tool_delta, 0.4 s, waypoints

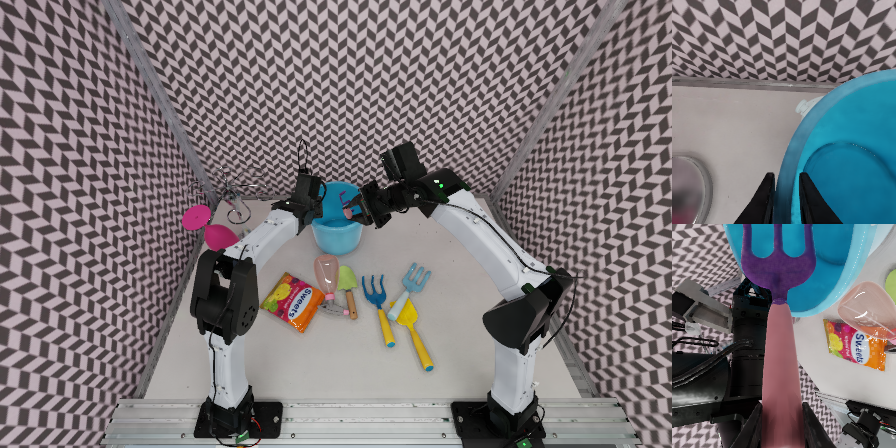R 28 500 446, -71 65 28, 42 71 -57, 28. L -105 624 592, -9 63 77, 100 3 9, 19. Camera 798, -1 77 63, 100 1 0

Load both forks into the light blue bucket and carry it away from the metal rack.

R564499548502481550472 L500500500500500500481
